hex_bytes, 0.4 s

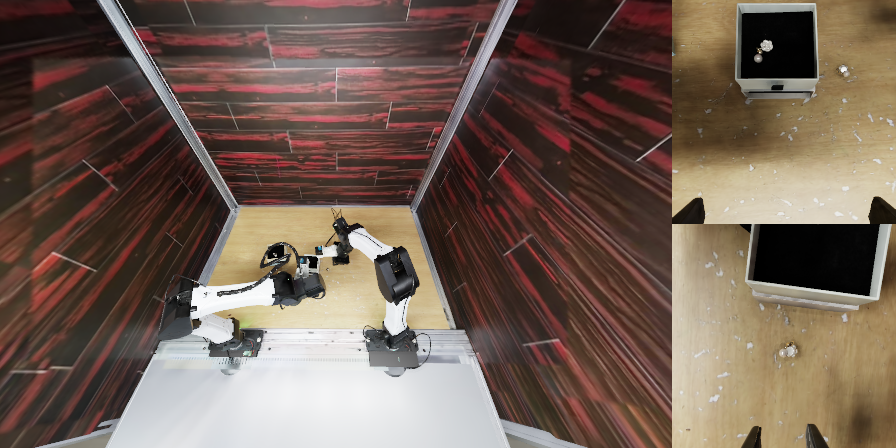R -11 798 416, -36 93 -3, -7 0 100, 25. L -129 757 300, 4 82 57, 100 0 -7, 88. Camera 893, 0 78 63, 100 1 0

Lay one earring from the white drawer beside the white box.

done
